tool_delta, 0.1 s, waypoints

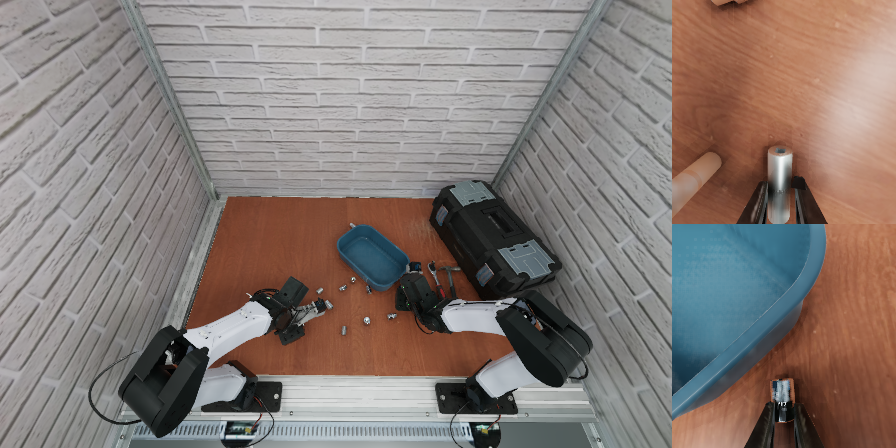R 230 874 427, -8 75 66, 99 12 -1, 15. L -114 872 311, 14 97 19, 42 12 -90, 15. Camera 894, 1 77 63, 100 -1 0

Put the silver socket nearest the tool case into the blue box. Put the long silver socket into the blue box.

R526497426495494499485 L559472428502504501485
